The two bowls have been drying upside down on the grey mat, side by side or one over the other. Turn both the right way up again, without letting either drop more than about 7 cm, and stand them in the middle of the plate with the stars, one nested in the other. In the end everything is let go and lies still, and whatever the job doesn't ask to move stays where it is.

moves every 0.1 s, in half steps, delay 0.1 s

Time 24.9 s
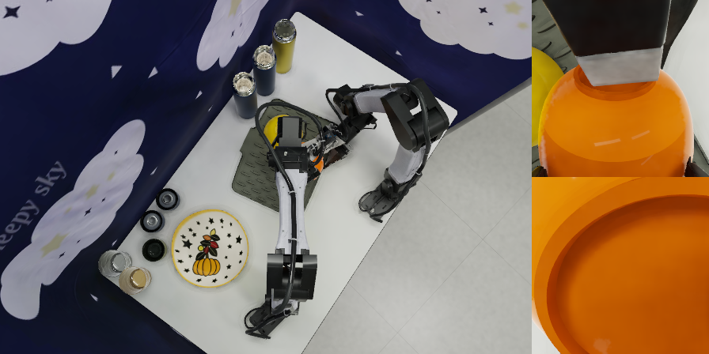C580 R536789309437548438434510575053 L524768304522595520559503419078

R481494530507502513500 L537524528501504490500
R481494530507502513500 L532528524501504490500
R481494530507502513500 L532530524501504490500
R481494530507502513500 L531530523500504492500
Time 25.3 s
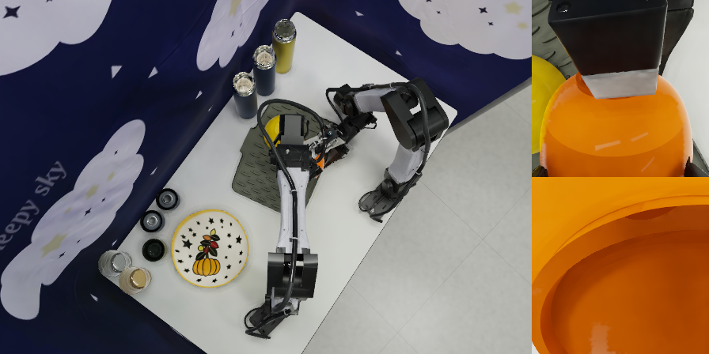C580 R536789309437548438434510575053 L524767305523595521559503419077

R481494530507502513500 L531530523500504492500
R481494530507502513500 L531530523500504492500
R481494530507502513500 L528532520500504492500
R481494530507502513500 L528534520499504493500
R481494530508502511500 L528534520499504493500
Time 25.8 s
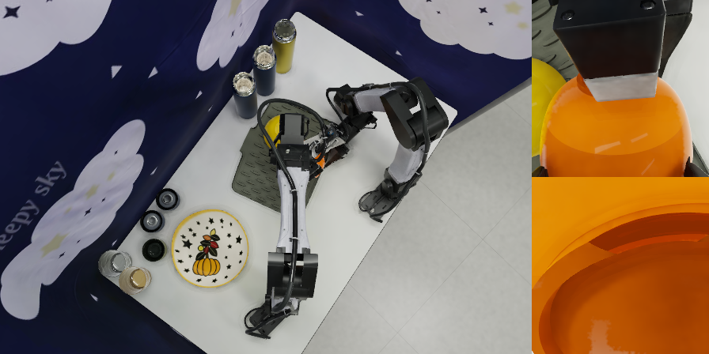C580 R536789309437547438434510575053 L525767306524595521559503419077

R482494527508502511500 L528534520499504493500
R481494530508502511500 L527534518500504494500
R483494528508502511500 L525534517500504494500
R483494528508502511500 L525536517500504494500
R500500500500500500500 L500500500500500500500
hold
L501502504
L501502504
R499498507500500500493 L500498503501500499514
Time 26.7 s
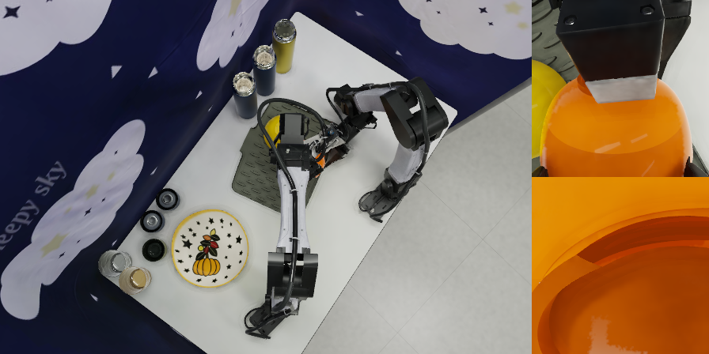C580 R536789309437547438434510575053 L525766306524595521558503419077

R497498511500500500493 L499492501501500499511
R496496518501500501490 L494482497507500493505
R497496520500500500493 L490474493511500486500
R501498516499500499493 L489472489506492475500
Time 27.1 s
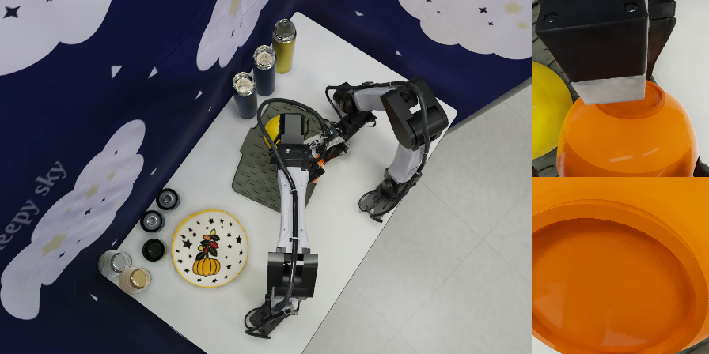C580 R535788311436547439434507575041 L525766306527594522558502419089

R501502513 L486472483500482466500
R504506507 L492476480495476460500
R504506507 L496480476490472456500
R506506506 L496480476489470455500
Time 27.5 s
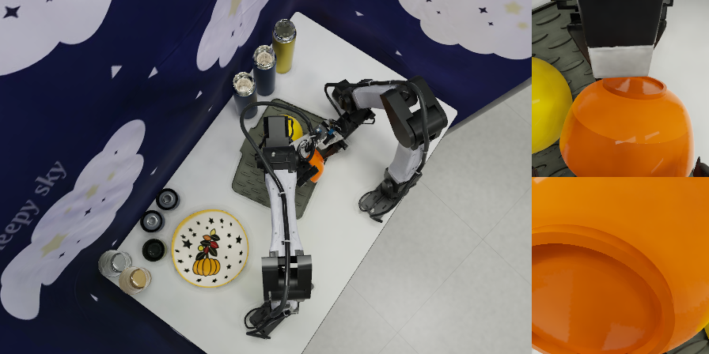C580 R535787312437547439433507574037 L523765305539589523566490426089

R506506506 L497480477490468453500
R507506504 L497478477490468453460
R506506503 L497478480490468453460
R506506503 L497478480489468452471
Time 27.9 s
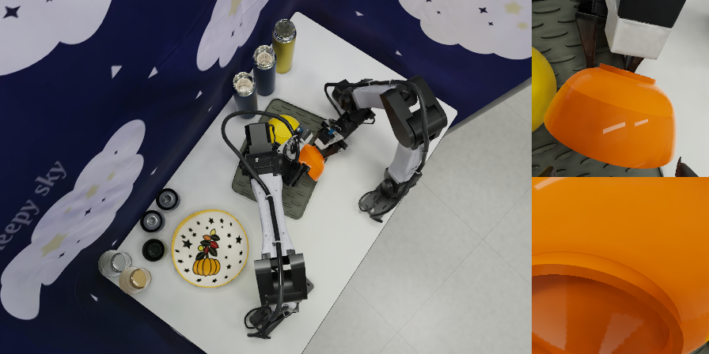C580 R535787312437547439433506574037 L521764302554581524573470439049

R506506503 L497478480489468452489
R506506503 L497478480489468452495
R506506503 L497478480489468452500
R504506504 L497478480489468452500
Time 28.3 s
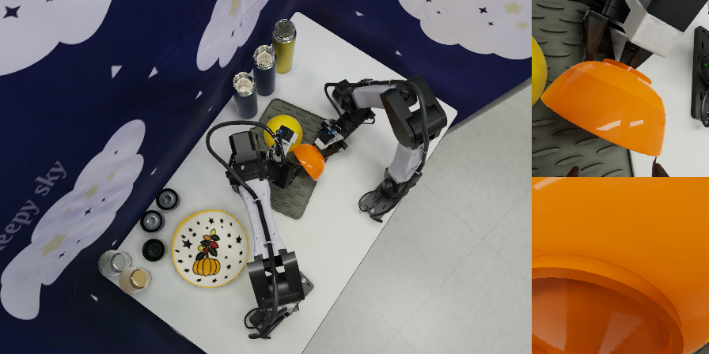C580 R535788312437547438433508574037 L520764300566570529574450454039

R504504504 L496480479489468452500
R503504503 L494480480487468453500
R503504500 L496480479486470452500
L496482479486470452500
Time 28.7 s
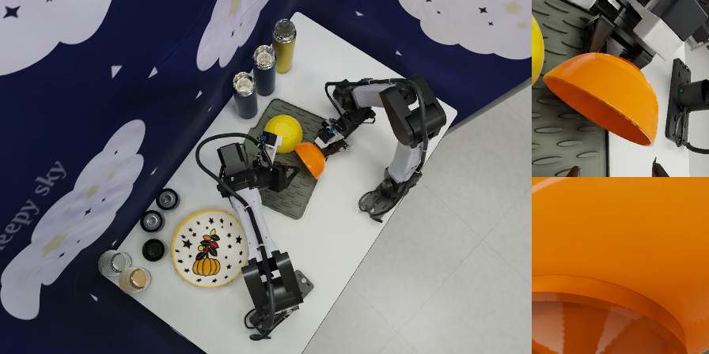C580 R535788312436547438434508575037 L518764299573557537567432470039

L496482479485470450500
L494484477485468450500
L494484477483468449500
L496486476479470448500
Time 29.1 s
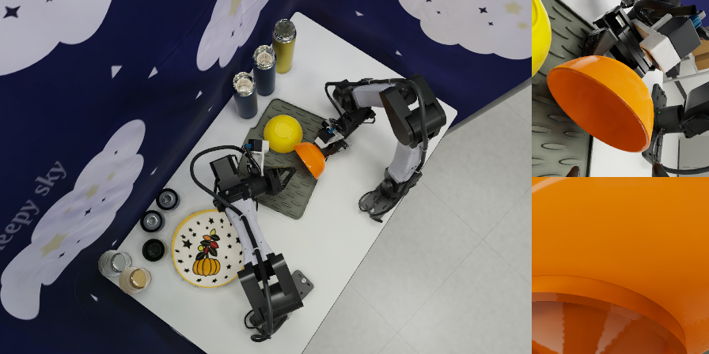C580 R535788312437547438434509574037 L516765298577541550554417484039

L497488475476470445500
L499494476475470443500
L502498473471470442500
L504500473466480452500
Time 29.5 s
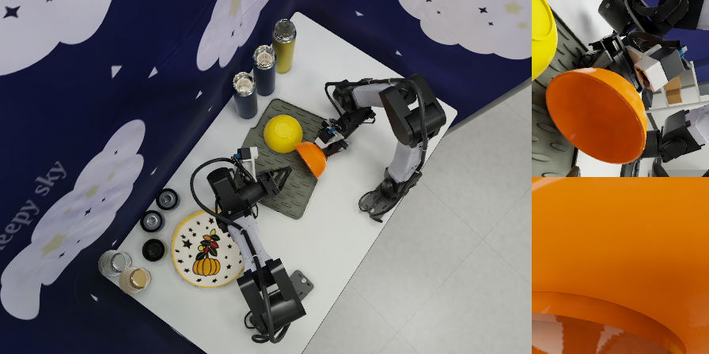C580 R535788312437547438434509574037 L515765298575526561541410488039

L507506476461480449500
L506504489472478452500
L507510484469482457500
L509528483456484453500
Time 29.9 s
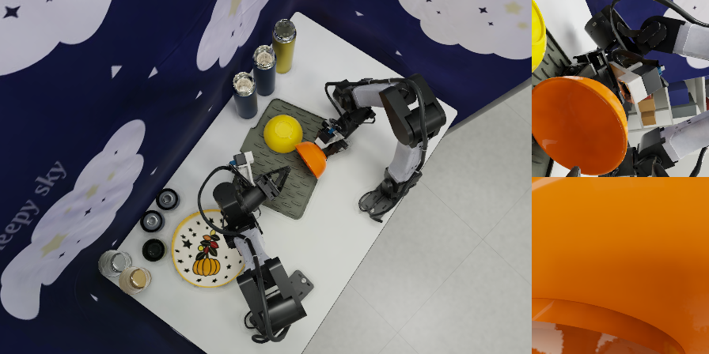C580 R535788312437547438434509574037 L515763297573515566522403498039

L507524490465484462500
L503520494473486473500
L503522494475490480500
L501516496483492489500
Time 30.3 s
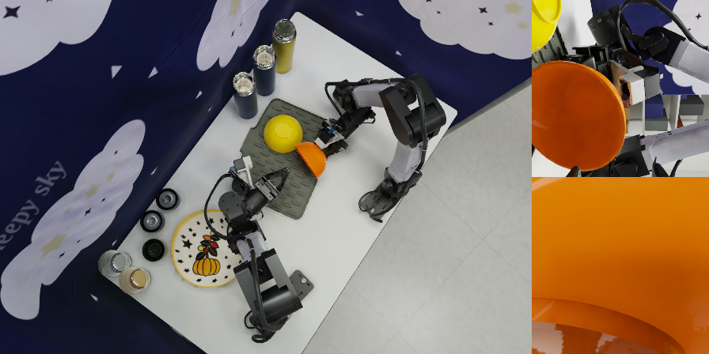C580 R535788312437547438434509574037 L516764297572513568511401508039

L501512496492494494500
L501512496493494496500
L501512496494496497500
L501514493494496497500
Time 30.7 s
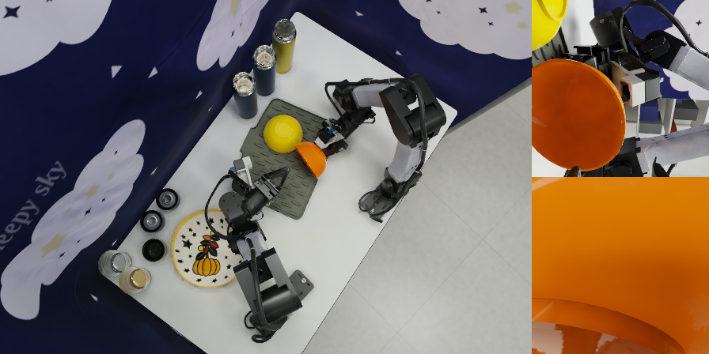C580 R535788312437547438434509574037 L515764297572513568509401510039

L500512494496496499500
L501512493496496499500
L501512493496496499500
L501512493496496499500
L501512493496496499500
L501512493496496499500
L511506506497498500500
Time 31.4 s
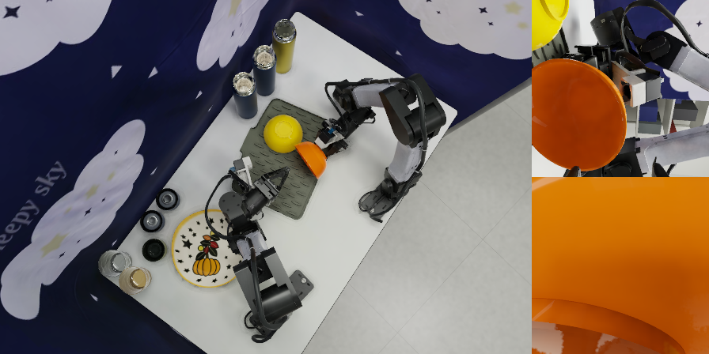C580 R535788312437547438434509574037 L516764297572513568508401510039

L520498520499498501500
L538492536500502503500
L546488550501504504500
L552486561503504503500
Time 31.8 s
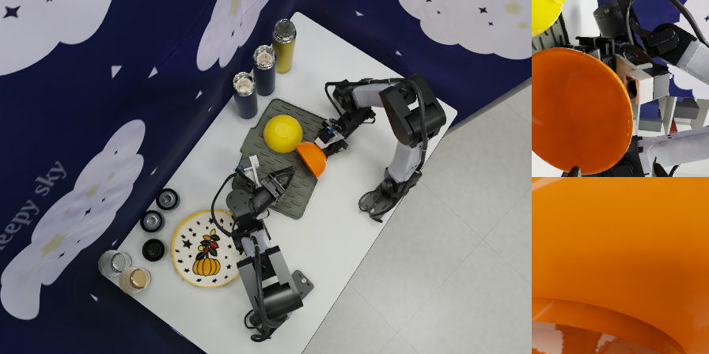C580 R535788312437547438434509574037 L523765299575515565509401512039

L552488564503502503500
L541492555501500501500
L529492550501498501500
L511490537503496503481
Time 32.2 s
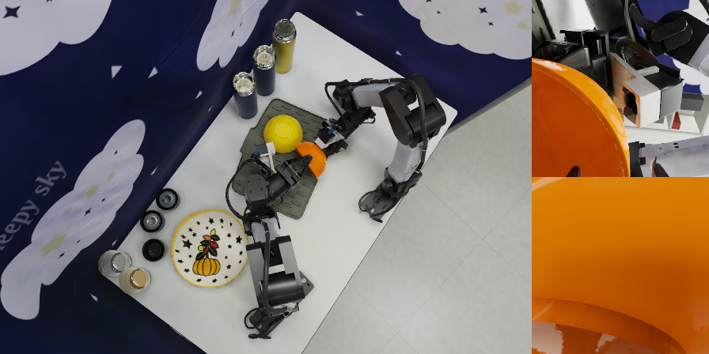C580 R535788312437547438434509574037 L531765306577516561510401512039

L500488525504496501481
L494488517504496501491
L494490514
L494490514
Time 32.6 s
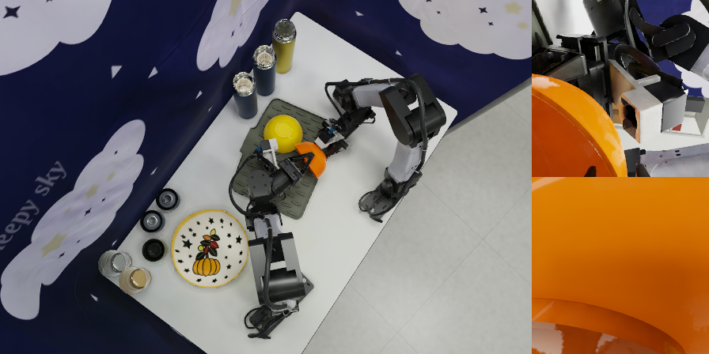C580 R535788312437547438434509574037 L532765308577516562511401512020

L494490514
L494488514504498501480
L494488514504498501480
L494494511501496501494
L497496508501498501495
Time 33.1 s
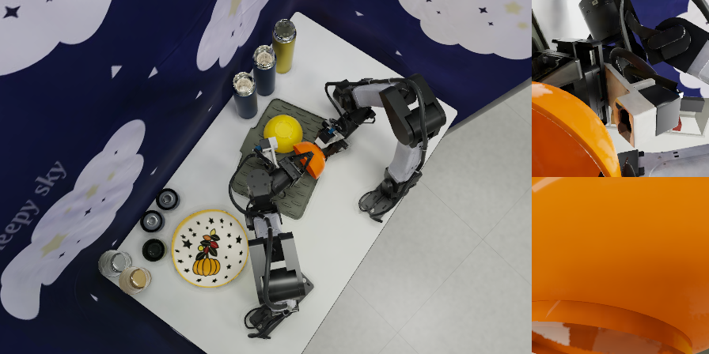C580 R535788312437547438434509574037 L532764309577516562511401511006

L497494508501498501495
R500494500499512501500 L497492506
R501490499499522504500 L497488506
R514480497494526503500 L492480503
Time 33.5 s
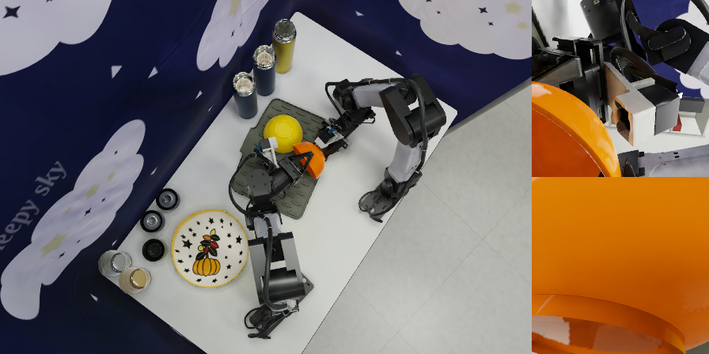C580 R536789313433547443438506578037 L532764309577516562511401512006

R524468502492524500500 L487470499
R535462516494530500500 L483446489507502501495
R541460519496534499500 L482426482510504501495
R532468513497528500500 L485424484514504503495
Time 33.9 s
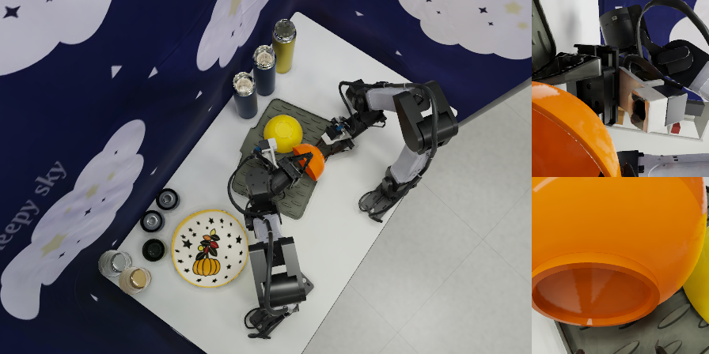C580 R541784317424546454452507587037 L530761307577518562509402518006

R524476507497522500500 L487420487518504504495
R520482500494518500500 L486428491517504506495
R518480499494516500500 L484428493517504506495
R516482499497514500500 L484426496520504506495
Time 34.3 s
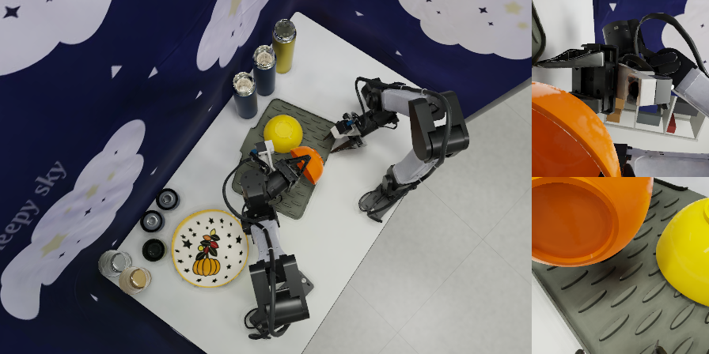C580 R544782320421546461460508591037 L529757305577518561509402519006

R513484499497512500500 L487430496520504506495
R510486496497510500500 L489438497520504506495
R509488494496510501500 L492440497520504506495
R510488493496510501500 L490442499517502506495
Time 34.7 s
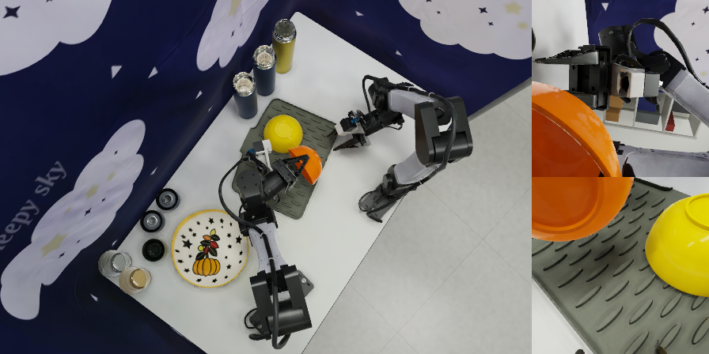C580 R545780321418546465464507593037 L528753304577517561509402517006

R510488493494510500500 L490440496517502506495
R507488493497508500500 L490442499517502506495
R504492493 L492446500520504506495
R501494490 L493454501517504506495
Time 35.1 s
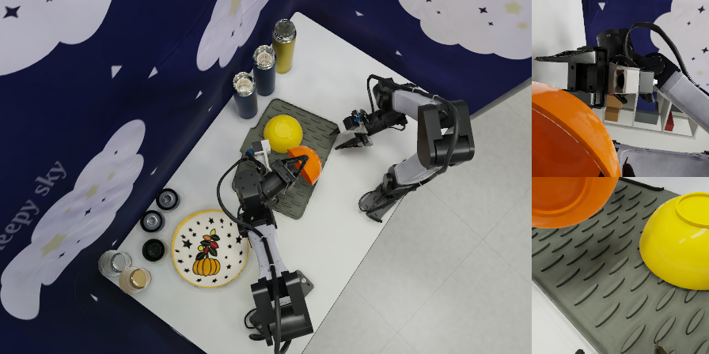C580 R546779322417546468468507594037 L527750304577517561509402517006

R500494489 L494458500517502506495
R501494487 L496458501517502506495
R500494489 L494458500517502506495
R500494489 L494458500517502506495
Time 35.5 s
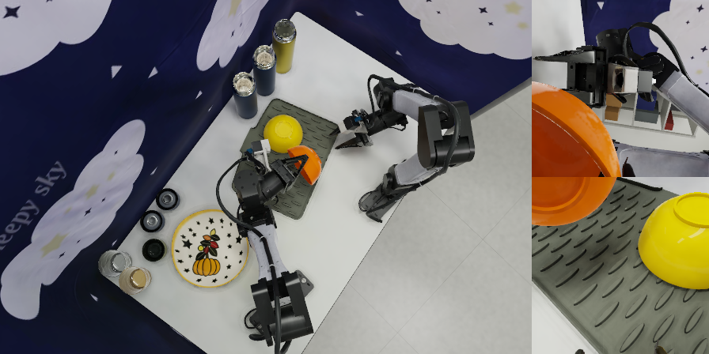C580 R546779322417546468468508594037 L527750303578517561509402517006

R500494489 L494458500517502506495
R501494487 L496458501517502506495
R500494489 L496458501517502506495
R500496492 L496464501514502506495
R501498493 L496472501511502503495
R501498493 L496474501511502503495
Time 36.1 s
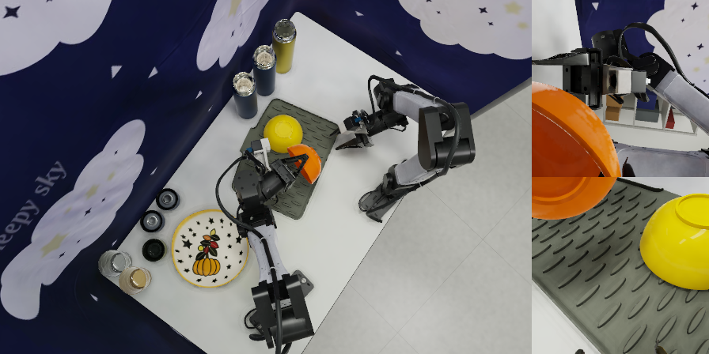C580 R547779321417546468468508595037 L527748303578517561510402514006

R500498494 L496474501511502503495
R500498494 L496476501508500503495
R501498493 L496476501508500503495
R501498493 L496476501508500503495
R501498493 L496476501508500503495
R499498493 L496476501508500503495
R499498493 L496476501508500503495
R500496494 L496476501508500503495
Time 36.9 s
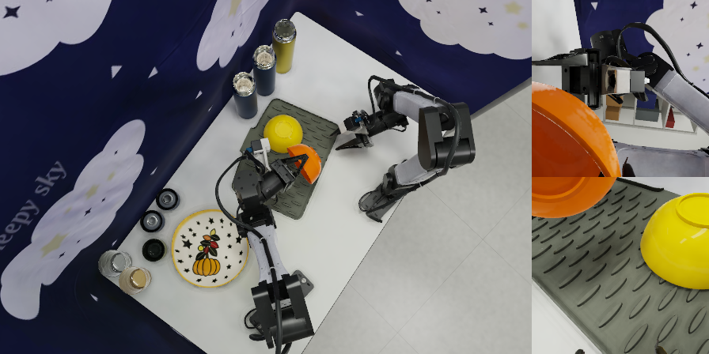C580 R547779321417546468469509595037 L527748303578516561510401513006

R499496496 L497478503508500503495
R499496496 L499486501506502503495
R499498496 L500496500
R499498496
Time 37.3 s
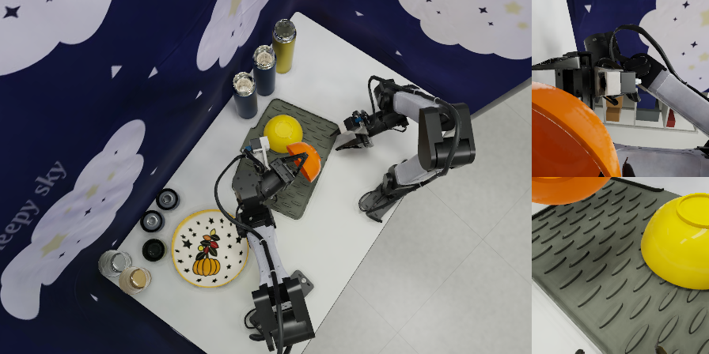C580 R547779321417546468469509595037 L526746304578515561511401511006

R500498494
R499498496
R499498496
R500498497
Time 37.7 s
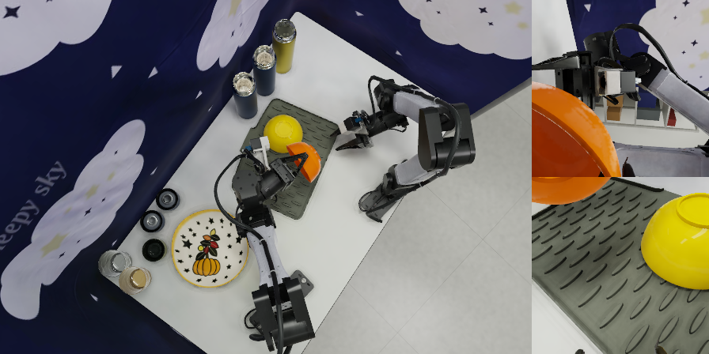C580 R547779321417546468469509595037 L526745304578515561512401510006

R500498497
R500498497
R500498497
R500498497 L490500493494498506495
L482500484491498511495
L473492482496498521495
L469486483503498528495
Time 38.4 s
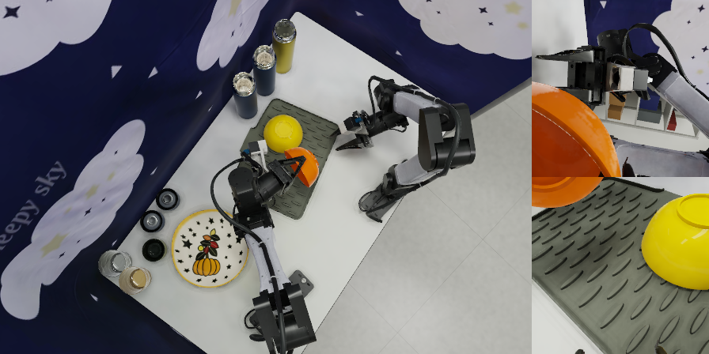C580 R547779321417546468469509595037 L524747301577524559512403523006

L466490486507498533495
L463496489507498535495
L455506480498500541495
L446512471490502547495
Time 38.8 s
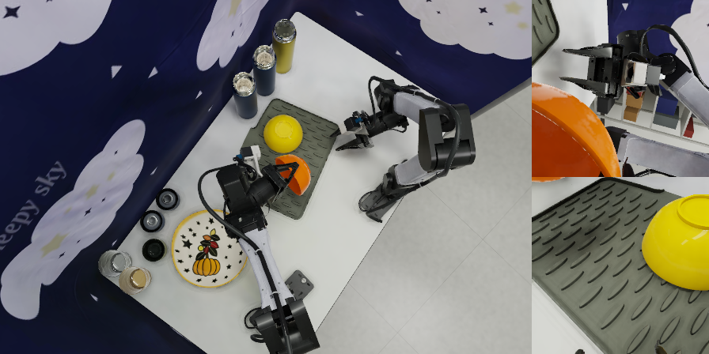C580 R547779321417546468469509595037 L518746295573540556524409535006

L438512469491504554495
L432516469491508557495
L431526467487508555495
L429534466483508554495
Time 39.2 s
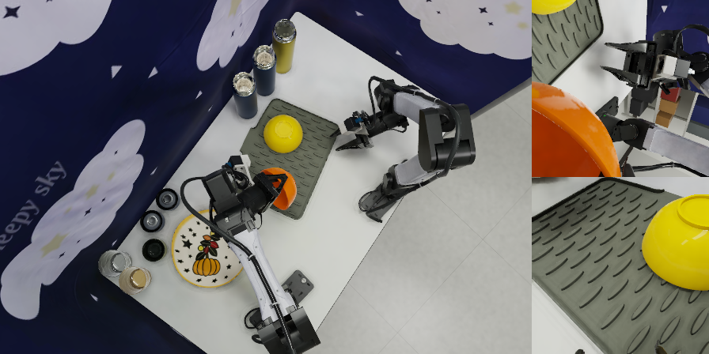C580 R547779321417546468469509595037 L511744288564558550541419542006

L429538460477506554495
L429538457471504551495
L428542456470504549495
L427544454467502547495
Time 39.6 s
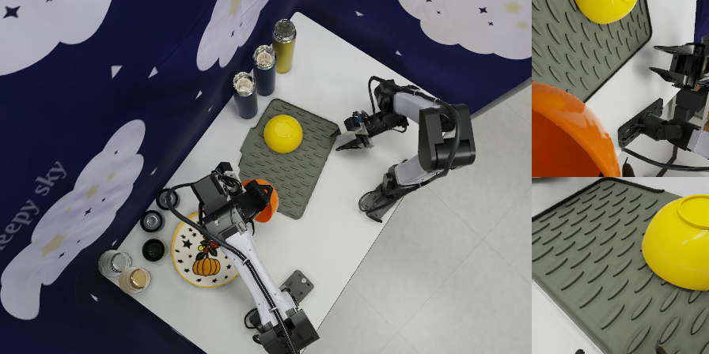C580 R547778321417546468469509595037 L501746280546579541561438549006

L427546452464502547495
L427544449463500548495
L428546447463500548495
L430548443462498547495
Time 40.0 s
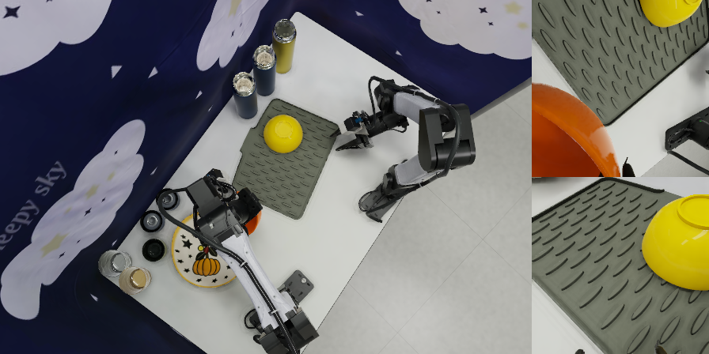C580 R547778321417546468469509595037 L493749274530591530572458556006

L431550442462498547495
L432552440462498547495
L438558438459496546495
L442564436457494545495
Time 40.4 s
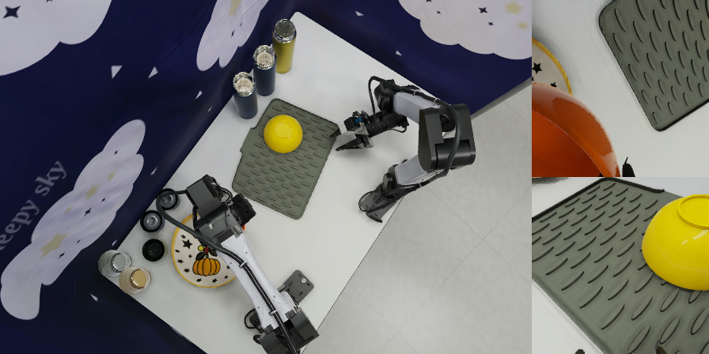C580 R547778321417546468469509595037 L484756267507599514578486561006

L445566439459494546495
L448568442457494548495
L452576443463494539495
L455584443470494530495
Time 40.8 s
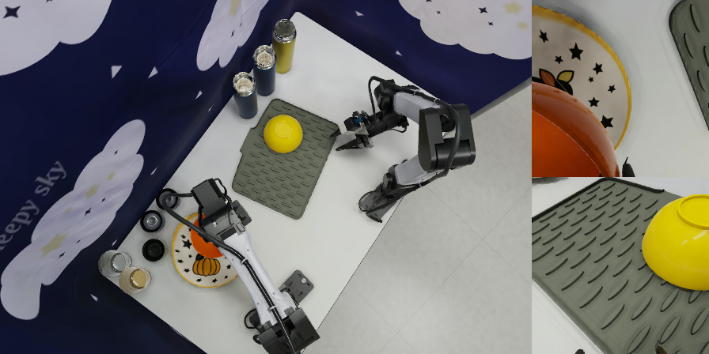C580 R547778321417546468469509595037 L477764262490599501579507561006

L463576446476494521495
L476574453480496514495
L483570463483498508495
L492566466484498504495
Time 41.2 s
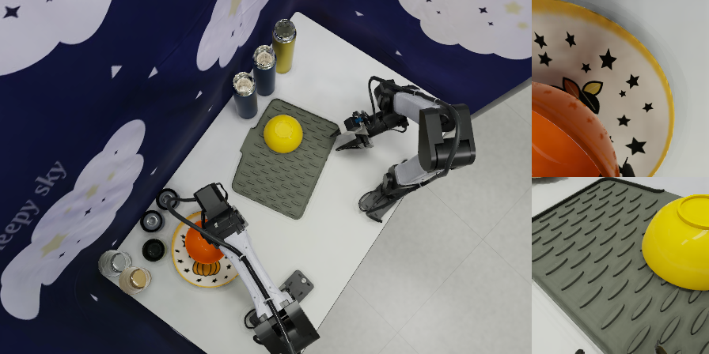C580 R547778321417546468469509595037 L474774259482598497577516562006

L496560467483498503495
L497558469483498503495
L499554470483498500495
L500550469483498500495
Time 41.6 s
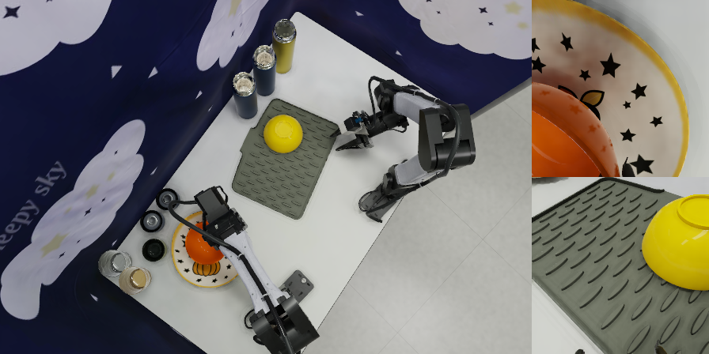C580 R547778321417546468469509595037 L473779258482598497577516562006

L500548472484498501495
L504534479489498500495
L507522484492498497495
L506518486492498497495
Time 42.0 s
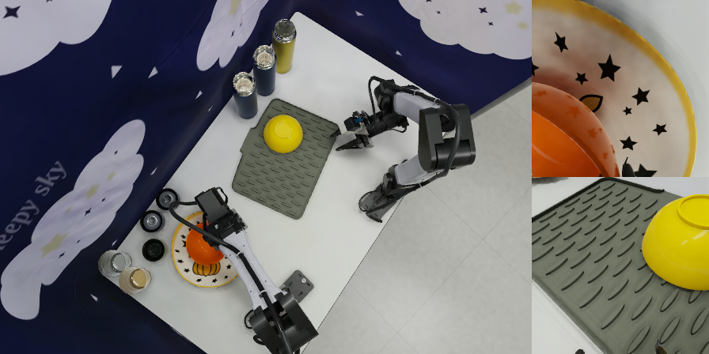C580 R547778321417546468469509595037 L473781258482598497577516562006

L506518486492498497495
L504518484493498499495
L504518484492498500495
L504518484490498499495
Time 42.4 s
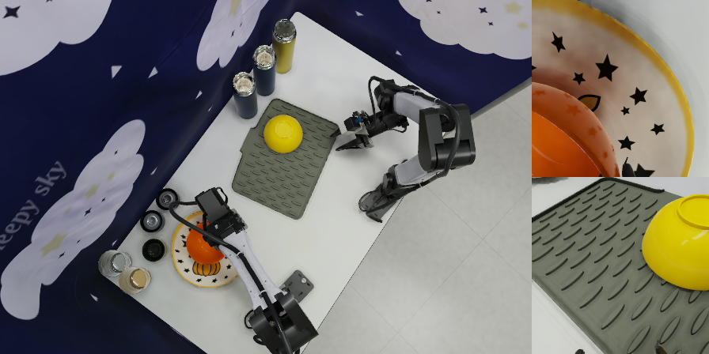C580 R547778321417546468469509595037 L473781258482598497577516562006

L504518484492498500495
L504518484492498500495
L503518483490498499495
L503518483492498500495
L504518484492498500495
L504518484490498499495
L503518483492498500495
L504518484492498500495
L504524479490498499495
L504530473492498500495
L507532470492498500495
L509532466490498499495
L507524473492500500517
L504520479493500501517
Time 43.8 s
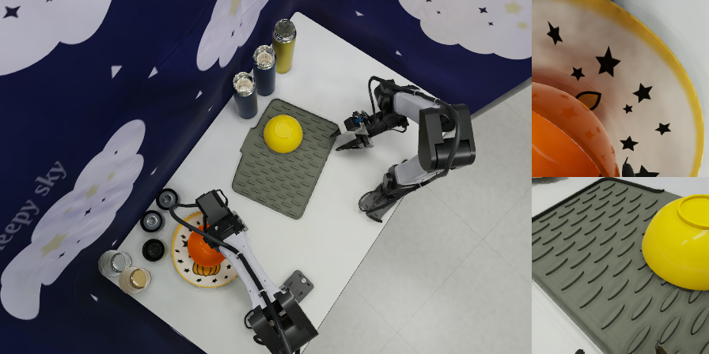C580 R547778321417546468469509595037 L473783257483598496577516562015

L506518480493500501512
L507520479492498500500
L507520479492498500500
L507520479492498500500
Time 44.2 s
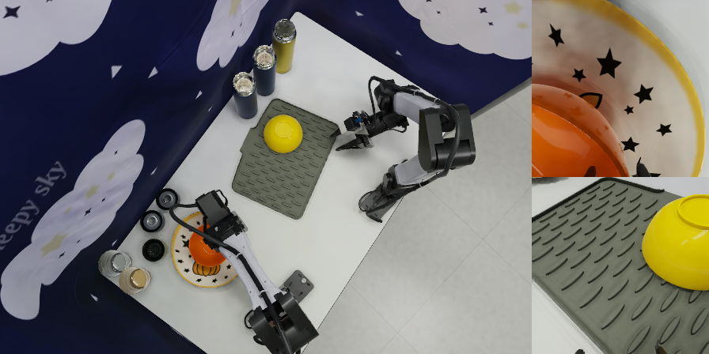C580 R547778321417546468469509595037 L473783257483598497577516562021

L507510479492498500500
L510500479492498500500
L513474482492498500500
L513450487493498501500
L513432504499498504509
L516428513501498507509
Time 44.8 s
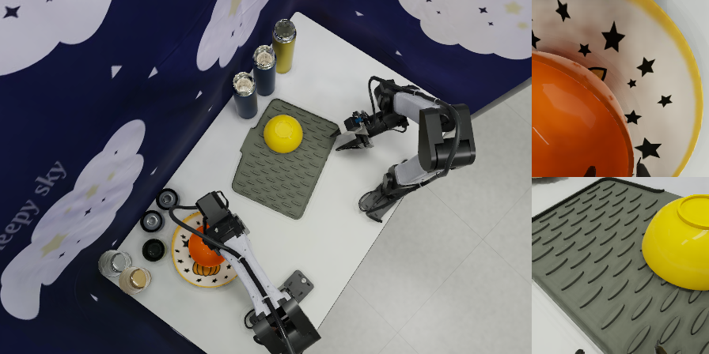C580 R547778321417546468469509595037 L476774255485599494578516561027

L511456509500496506500
L504484504500494506500
L500502497496492504500
L501506493494494503500
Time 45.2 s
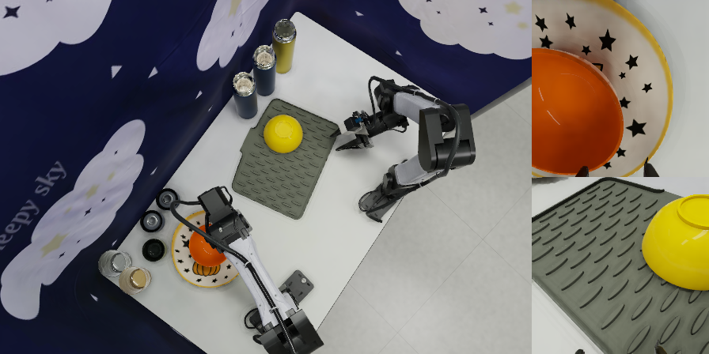C580 R547778321417546468469509595037 L477769257483599496578515561029

L501506493494496503500
L500506494494496503500
L500506494494496503500
L500506494494496503500
L500506494494496503500
L500506494494496503500
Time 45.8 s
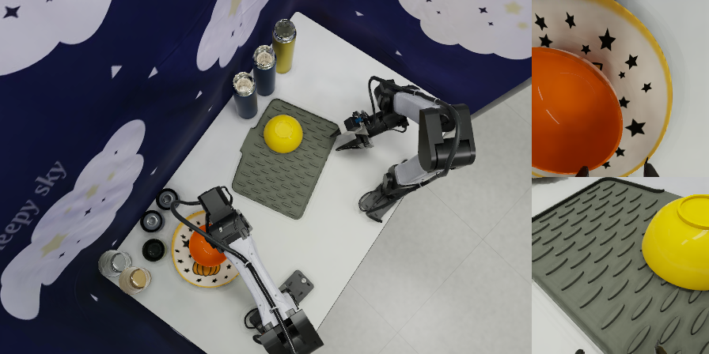C580 R547778321417546468469509595037 L477769257484599496577515561029

L499506493494496503500
L499506493494498503500
L497506494
L499506496
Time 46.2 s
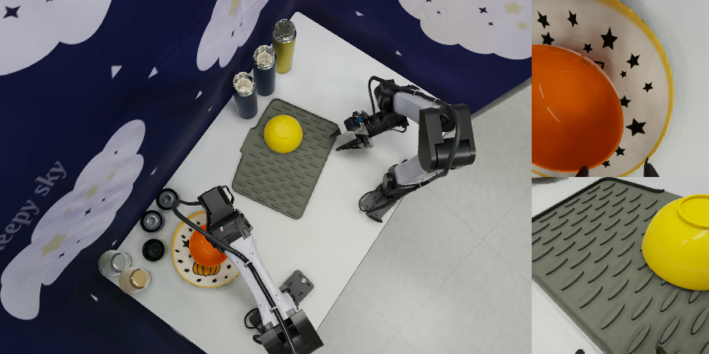C580 R547778321417546468469509595037 L477769257483598495576517562029

L499506496
L499506496
R496496507501496499500 L510504510506506494540
R491494514504494499500 L520502526514514492540
